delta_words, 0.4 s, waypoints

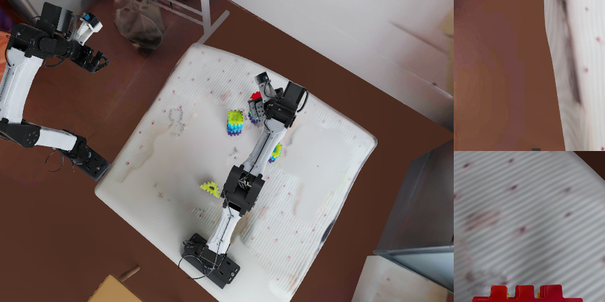R 117 1059 535, -33 68 66, 90 1 44, 81. L -421 919 616, 29 88 39, 80 0 -60, 94. Camera 1234, 0 95 31, 100 0 0

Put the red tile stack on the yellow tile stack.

R right 7 up 78 near 17 tipaway 4 tipright 1 open 1 L right 0 tipaway 0 open 1
